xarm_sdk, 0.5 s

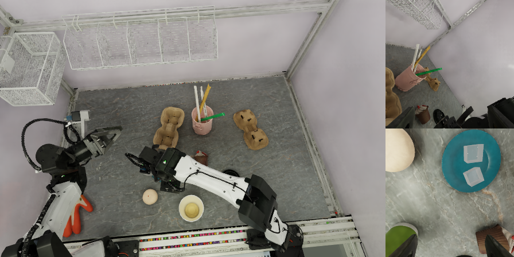R 237 54 104, 8 5 -100, 97 -24 7, 75. L 354 208 303, 45 -89 4, -57 -25 78, 80. Camera 54 -17 895, 43 -2 -90, -9 -100 -2
right.set_servo_cartesian([236.7, 54.3, 104.3, 176.0, -3.7, 76.4])
right.set_gripper_position(698)
left.set_servo_cartesian([353.7, 208.3, 302.6, 86.8, -38.3, 28.7])
left.set_gripper_position(741)

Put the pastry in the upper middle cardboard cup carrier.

right.set_servo_cartesian([202.7, 114.0, 94.1, 178.8, -6.4, 68.6])
right.set_gripper_position(708)
left.set_servo_cartesian([353.7, 208.4, 302.5, 86.9, -38.2, 28.7])
